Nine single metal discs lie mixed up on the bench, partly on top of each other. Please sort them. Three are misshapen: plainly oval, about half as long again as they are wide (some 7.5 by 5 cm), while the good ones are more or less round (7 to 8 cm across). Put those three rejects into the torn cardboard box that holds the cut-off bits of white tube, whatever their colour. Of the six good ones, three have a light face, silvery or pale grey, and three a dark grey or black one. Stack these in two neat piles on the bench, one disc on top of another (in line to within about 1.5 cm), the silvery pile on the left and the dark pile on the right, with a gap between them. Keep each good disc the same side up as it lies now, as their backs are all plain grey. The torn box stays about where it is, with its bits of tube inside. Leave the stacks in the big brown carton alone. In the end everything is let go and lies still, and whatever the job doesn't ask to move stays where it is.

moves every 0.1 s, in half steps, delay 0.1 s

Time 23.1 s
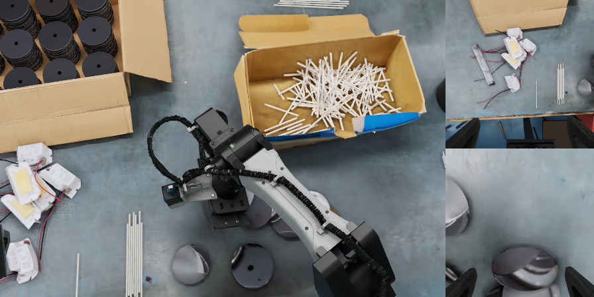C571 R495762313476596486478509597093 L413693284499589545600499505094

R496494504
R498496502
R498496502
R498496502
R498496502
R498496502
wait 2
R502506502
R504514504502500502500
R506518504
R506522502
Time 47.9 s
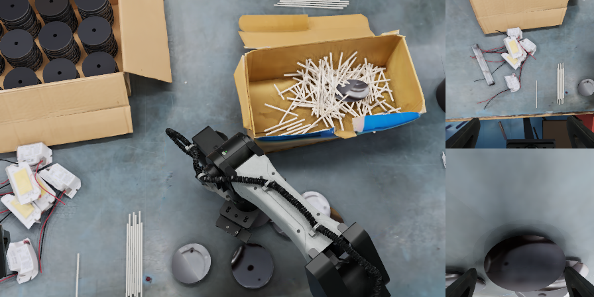C571 R516766309522597490554497584093 L413693284499589545600499505094

R482498519511500509500
R482498519511500509500
R482498519511500509500
R482498519511500509500
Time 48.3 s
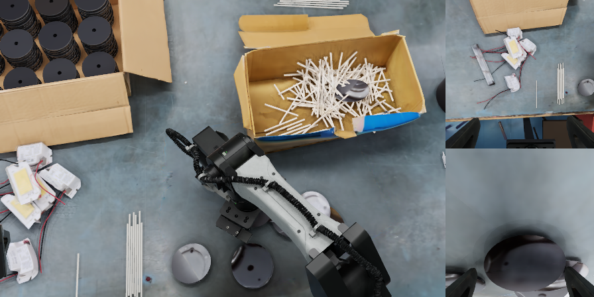C571 R516766309522597490554496584093 L413693284499589545600499505094

R482498519511500509500
R484498519509500509500
R485496517509500509500
R487496513507500507500
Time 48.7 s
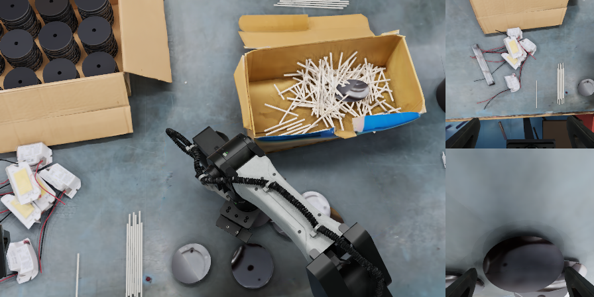C571 R516766310522597492554495584093 L413693284499589545600499505094

R489494509503500506500
R489494507503500506500
R494492500
R498492498
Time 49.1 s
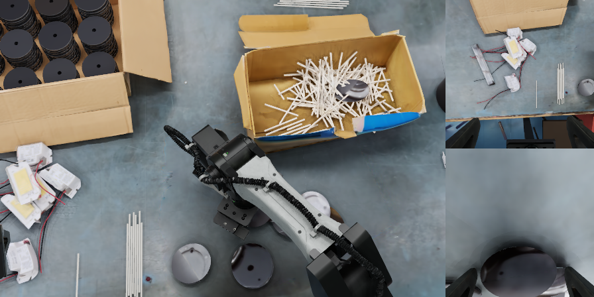C571 R514767312519598495553494584093 L413693284499589545600499505094

R498492498
R498492498
R498492498
R498492498
R498492498
R500494498
R500494498
R502492498
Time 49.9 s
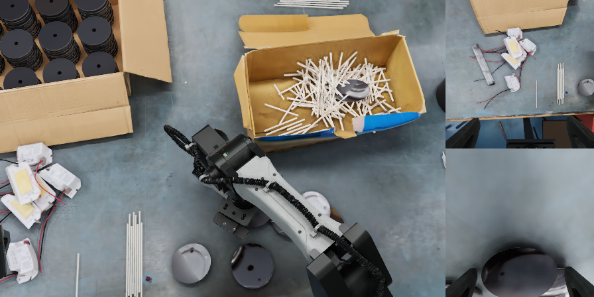C571 R514767312518598495553494584093 L413693284499589545600499505094

R502494498
R502490498
R500486498
R500490498
R502492498
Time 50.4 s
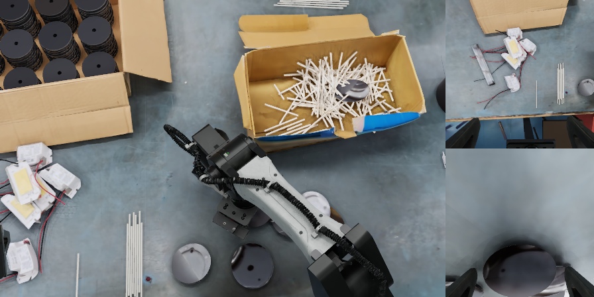C571 R514766312518598495554494584093 L413693284499589545600499505094

R502492498
R502492498
R502492498498500498460
R502492498498500498460
R502492498498500498460
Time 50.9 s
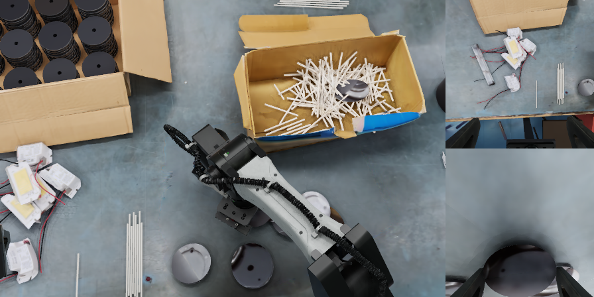C571 R514766312518598495554494584072 L413693284499589545600499505094

R502494498498500498460
R502498498498500498460
R502502496498500498460
R502482498
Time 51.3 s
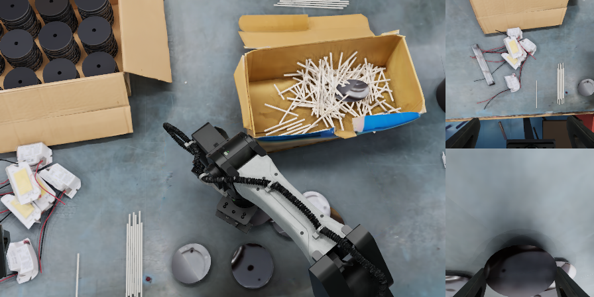C571 R514764312518598495554494584070 L413693284499589545600499505094

R502464498
R500450500
R502448496
R505458462498500500490
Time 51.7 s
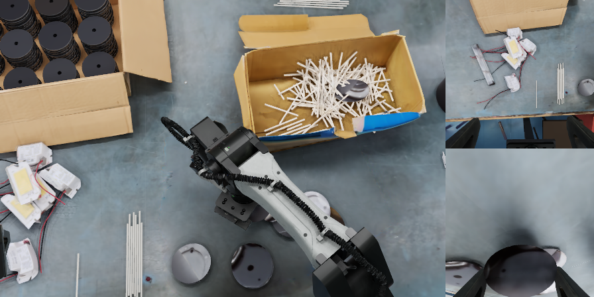C571 R513758313517599497554494584070 L413693284499589545600499505094

R506466428498500504490
R503482388499500512490
R480488376510500527490
R461516390515500533490
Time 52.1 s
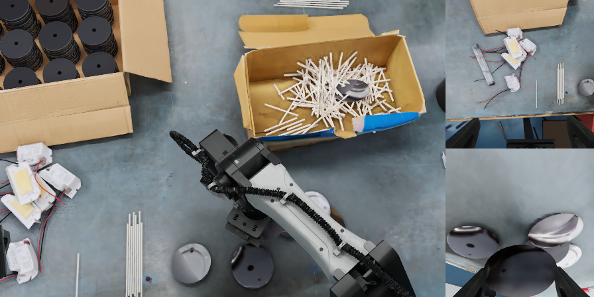C571 R519752300519598492554497584070 L413693284499589545600499505094

R451542418517502534490
R451566464516506529490
R459580491514508523490
R463568509512506519490
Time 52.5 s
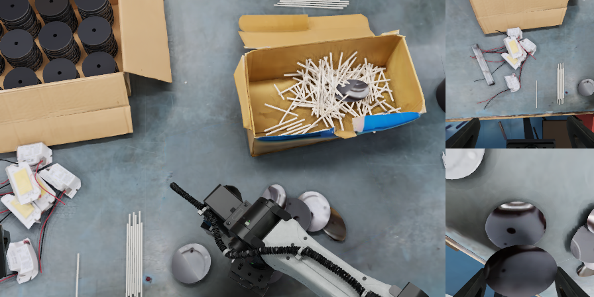C571 R518756284509599495553500585070 L413693284499589545600499505094

R465552513511504517490
R467532511509502515490
R473526506507502511490
R482524501503502506490
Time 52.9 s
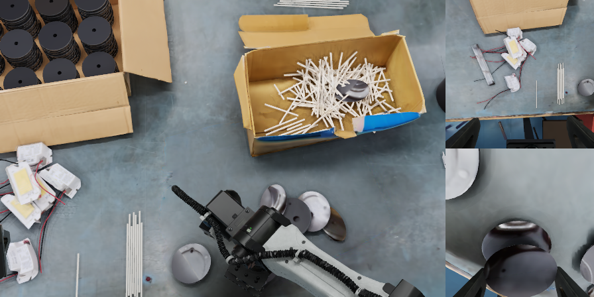C571 R515761285504600499554499584070 L413693284499589545600499505094

R484522499
R486522497
R486522497
R488520497
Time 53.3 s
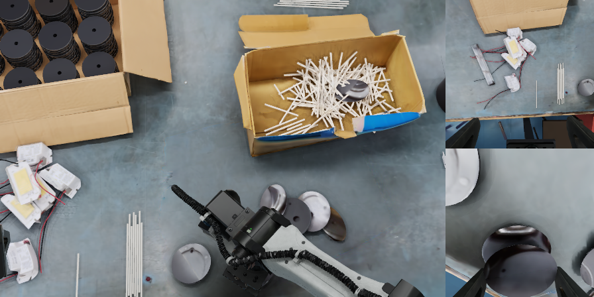C571 R514762285502600500555499584070 L413693284499589545600499505094

R492516497
R496512500
R500510500
R502508498
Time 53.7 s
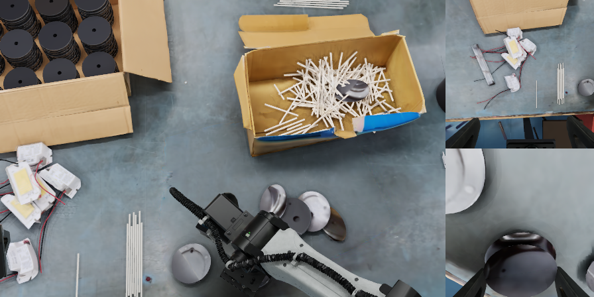C571 R513763285500600501555499583070 L413693284499589545600499505094

R502508498
R502508498
R502506498
hold
